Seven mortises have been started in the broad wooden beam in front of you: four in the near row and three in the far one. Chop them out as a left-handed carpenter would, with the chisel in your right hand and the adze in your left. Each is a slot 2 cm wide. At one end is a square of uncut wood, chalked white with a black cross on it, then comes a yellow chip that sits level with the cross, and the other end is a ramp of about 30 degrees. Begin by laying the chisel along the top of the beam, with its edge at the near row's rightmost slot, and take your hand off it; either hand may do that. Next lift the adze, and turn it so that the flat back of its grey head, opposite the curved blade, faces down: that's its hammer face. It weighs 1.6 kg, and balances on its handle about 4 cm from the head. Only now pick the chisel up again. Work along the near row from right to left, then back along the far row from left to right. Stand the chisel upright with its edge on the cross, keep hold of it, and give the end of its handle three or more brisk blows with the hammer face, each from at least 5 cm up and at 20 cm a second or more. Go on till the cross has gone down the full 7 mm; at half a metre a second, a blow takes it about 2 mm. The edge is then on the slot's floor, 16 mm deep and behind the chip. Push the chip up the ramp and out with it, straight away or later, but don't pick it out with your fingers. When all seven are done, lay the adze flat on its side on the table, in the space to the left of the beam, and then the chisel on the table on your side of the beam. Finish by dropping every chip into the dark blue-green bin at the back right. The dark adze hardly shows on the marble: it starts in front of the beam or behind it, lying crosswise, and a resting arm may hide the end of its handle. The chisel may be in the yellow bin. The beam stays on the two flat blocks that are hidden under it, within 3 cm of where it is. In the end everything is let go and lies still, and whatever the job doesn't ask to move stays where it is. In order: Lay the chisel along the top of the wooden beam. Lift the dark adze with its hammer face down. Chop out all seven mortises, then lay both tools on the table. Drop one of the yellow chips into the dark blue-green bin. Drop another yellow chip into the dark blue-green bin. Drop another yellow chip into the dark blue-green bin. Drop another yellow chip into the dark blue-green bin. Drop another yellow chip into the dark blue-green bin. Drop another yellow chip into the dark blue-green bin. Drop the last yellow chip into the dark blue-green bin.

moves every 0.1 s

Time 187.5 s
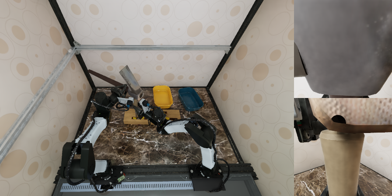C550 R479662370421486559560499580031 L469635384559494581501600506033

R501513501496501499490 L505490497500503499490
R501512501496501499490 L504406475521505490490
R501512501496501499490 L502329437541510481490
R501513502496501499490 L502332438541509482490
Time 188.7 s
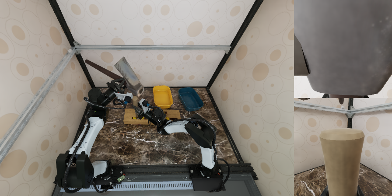C550 R479662370421486559560498580031 L471615378563483576507598516032

R501513502496501499490 L495381444538504484490
R501513502496501499490 L496406453531504486490
R501512502496501499490 L496433465523504489490
R501513502496501499490 L495460479516502492490
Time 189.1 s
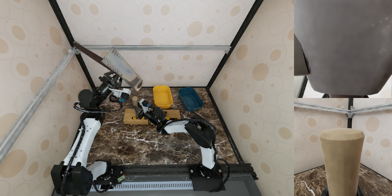C550 R479662370421486559560498580031 L471586363563456564516588544032

R501513502496501499490 L495483495507501493490
R501512502496501499490 L496499508500501494490
R501512502496501499490 L496507516496501494490
R501513502496501499490 L496508517495501494490
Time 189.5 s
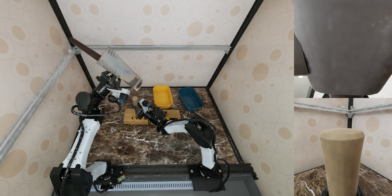C550 R479662370421486559560498580031 L471582360563451560518585550032

R501512502496501499490 L496507515496500495490
R501512502496501499490 L496503509499499496490
R501513502496501499490 L496497501502498498490
R501512502496501499490 L496493495505497498490
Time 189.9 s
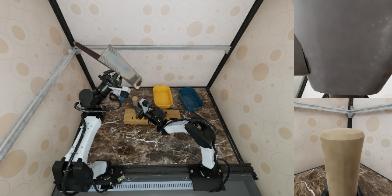C550 R479662370421486559560498580031 L471586366563455563522588542032

R501512502496501499490 L497491492506498499490
R501513502496501499490 L498492492506498500490
R501512502496501499490 L498492491506499500490
R501512502496501499490 L500493490506500501490
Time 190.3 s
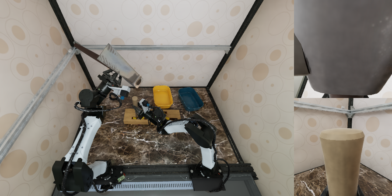C550 R479662370421486559560498580031 L470586366561454564522588542032

R501513502496501499490 L500493490506500501490
R501512502496501499490 L501493490506500501490
R501513502496501499490 L501492490506500501490
R501513502496501499490 L501491490507500501490
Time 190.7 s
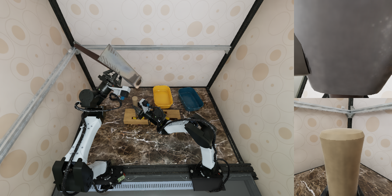C550 R479662370421486559560498580031 L470587366561454565522588542032

R501513502496501499490 L500490490507500500490
R501512502496501499490 L500491491506500500490
R501513502496501499490 L500492492506501500490
R501513502496501499490 L500492493505501500490
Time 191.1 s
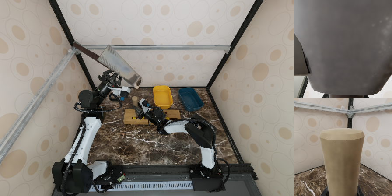C550 R479662370421486559560498580031 L470586366561454564521588543032

R501512502496501499490 L500493494505501500490
R501513502496501499490 L501493494505501500490
R501506502496501499490 L501492494505501500490
R501499502496501499490 L501493494505501500490
R501493502496501499490 L501492494505501500490
R501487502496501500490 L501493494505501500490
R500480502 L501492493505501500490
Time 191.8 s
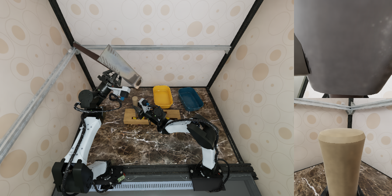C550 R479662370420492559560499580031 L470586366561454564521588543032

R500473503499501503490 L501492493505501500490
R501473503500501504490 L501492493505501500490
R502473502502501506490 L501492494505501500490
R502473501503501507490 L501492494505501500490
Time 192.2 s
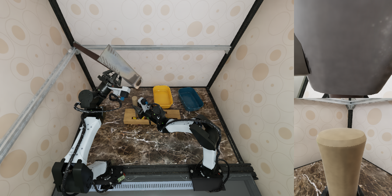C550 R479662370420497560560499580031 L470586365561454564521588543032

R501473501503501508490 L500492494505500500490
R501473501503501508490 L500492494506500500490
R502473502503501508490 L499492494506500500490
R502473502503501508490 L499492494506500500490
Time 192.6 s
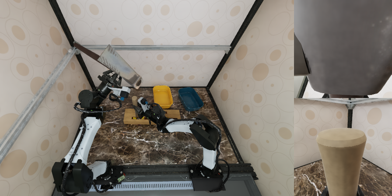C550 R479662370420497560560499580031 L470586365562454564521588543032

R502474501504501508490 L500492494506500500490
R501474500504500508490 L500492494506500500490
R501474499504500508490 L499492494506500499490
R501475499505500507490 L499492494506500499490
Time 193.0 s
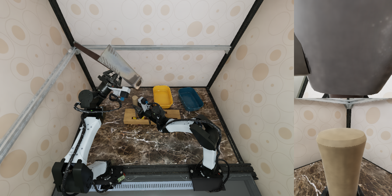C550 R479662371421497561561500579031 L471586365562454564521588542032

R500475499505499507490 L499492494506500499490
R501476499505499506490 L499491494506499500490
R501478498505499506490 L499491494506499500490
R501483497504499505490 L499491494506499500490
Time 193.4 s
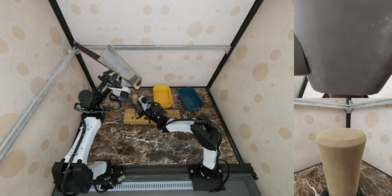C550 R479659371421494561561501579031 L471586365562454564522588542032

R500489498503499503490 L499491494506499500490
R499496499 L499491494506499500490
L499491494506499500490
R499503500 L499491494506499500490
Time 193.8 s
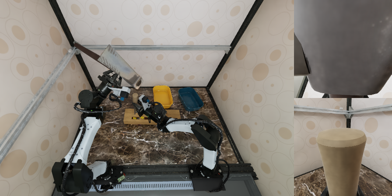C550 R479655371421490560561501580031 L471586365562454564521588542032

R499504500 L499491494506499500490
R500504500 L499491494506500499490
R500504500 L499491494506500499490
R500504500 L499491494505500499490
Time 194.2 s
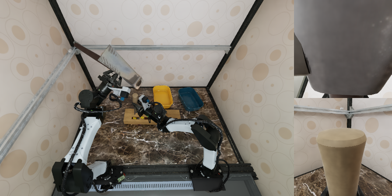C550 R479655370421490560560501580031 L471586366562455564521588542032

R500503501 L499491493506500499490
R500503500 L499490492506500499490
R500503500 L499490492506500499490
R507509498496501495490 L498494494505500500490
R514515496493502491490 L497497496504499501490
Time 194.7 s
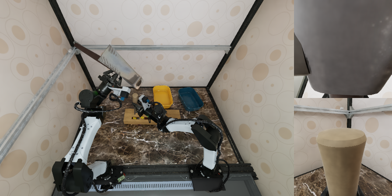C550 R479655370421490560560501580031 L471587366562455564521588542032

R514521496492502491490 L496501499503499502490
R512527497493502492490 L495504501502499503490
R507529500494502493490 L495507502502500503490
R505530501494501493490 L497511503501500504490
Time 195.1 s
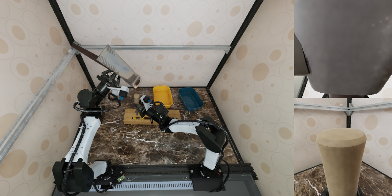C550 R482655369421494560561501580031 L468587367560455566520589542032

R504525501495501494490 L499514504500501505490
R503522502496501495490 L500515503500502505490
R503521501496501495490 L500516503500502506490
R503521501496501495490 L500515502500502505490
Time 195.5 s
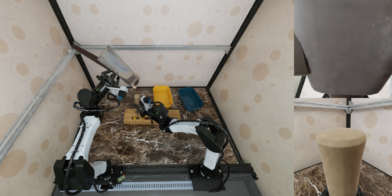C550 R482656369421495561561501579031 L467589369561458567518590541032

R502519501496501496490 L501514502500501505490
R502514501497501497490 L501513501500501505490
R501508501 L501513501500501505490
R500505501 L500512501501502504490
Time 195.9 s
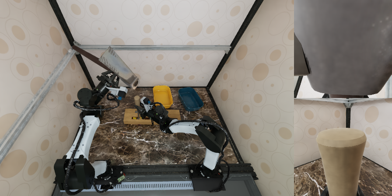C550 R483661369421500561561501579031 L466592371562461568515591538032

R500503501 L501511500501502504490
R500502501 L502509498502502503490
R500502501 L503506496503502503490
R499502500 L503503494504502503490
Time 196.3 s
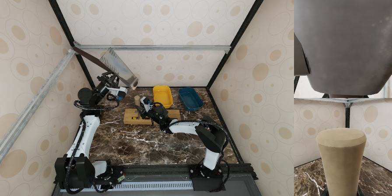C550 R483661369421500562562501579031 L466595372562463569515592536032

R499502500 L503501494504502503490
L503501494504502503490
R499502500 L503500494504502502490
R499502500 L502498494504501502490
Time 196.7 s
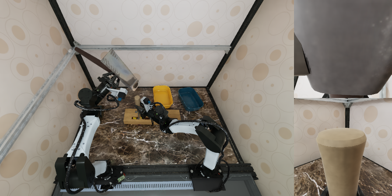C550 R483661369421500562562501579031 L466597372564465569514593535032

R499502500 L501494494505500501490
L500491494506500500490
L500490493506500500490
L500489493506500500490
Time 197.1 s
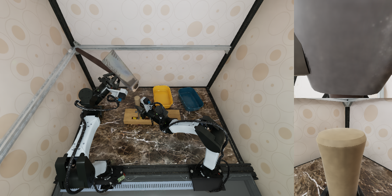C550 R483661369421501562562501579031 L466598372564466569513593534032

L500489493506500500490
L500489493506500500490
L500489493506500500490
R499497500 L500489493506500500490
R499496500501500502490 L500490493506500500490
R498494500 L500490493506500500490
R498493500502499503490 L500490493506500500490
R498491500503499503490 L500490493506500500490
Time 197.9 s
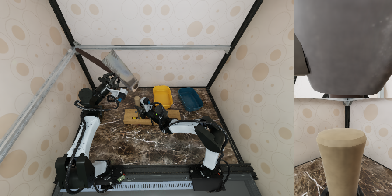C550 R483662369421501562562502579031 L466598372564466569513593534032

R499491500503500503490 L500490493506500500490
R499490500503499503490 L500490494506500500490
R499489499503499503490 L500490494506500500490
R499490499503499502490 L500490493506500500490
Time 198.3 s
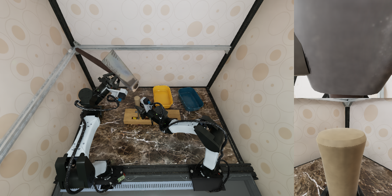C550 R483662369421500562562502579031 L466598372564466569513593534032

R499491499502499502490 L500490493506500500490
R499493500 L500490494506500500490
R499494500 L500490493506500500490
R499495500 L500490493506500500490
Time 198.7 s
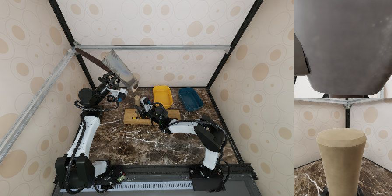C550 R483661369421499561561502579031 L466598372564466569513593534032

R499496500 L500490493506500500490
R500496501 L500490493506500500490
R500496501 L501490493506500500490
R500496501 L501490494506500500490
R500497501 L501490494506500500490
R500498501 L501490494506500500490
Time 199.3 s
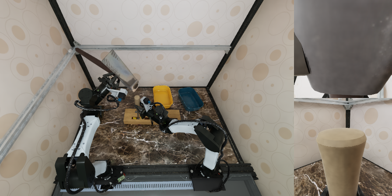C550 R483660369421498561561502579031 L466598372564466569513593534032

L500490493506500500490
L501490494506500500490
L501490494506500500490
L501490494506500500490
R500503500 L500490494506500500490
R499506501499500499490 L500490494506500500490
R499507501 L500490494506500500490
R498510501 L500490494506500500490
R498513501498500498490 L500490494507499500490
R498513501 L500490494507500500490
R498513501498500497490 L500490494507499500490
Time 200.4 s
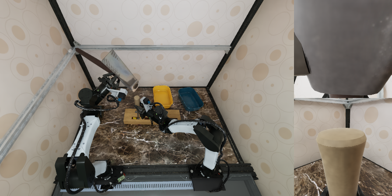C550 R482661370421498561561502579031 L466598372564466569513593533032

R498514501498500497490 L499490494507499500490
R498514501498500497490 L499490494507499500490
R497516501498500497490 L499490494507499500490
R497517501498500497490 L499490494507499500490
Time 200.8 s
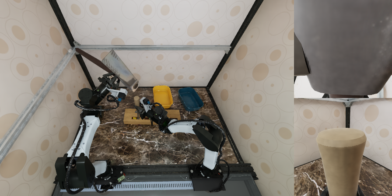C550 R482663370421500561561502579031 L466598372564466569513593533032

R497516501498500497490 L499490494507499500490
R498515501498500497490 L499490494507499500490
R498514501498500497490 L499490494507499500490
R498513501 L499490494507499500490
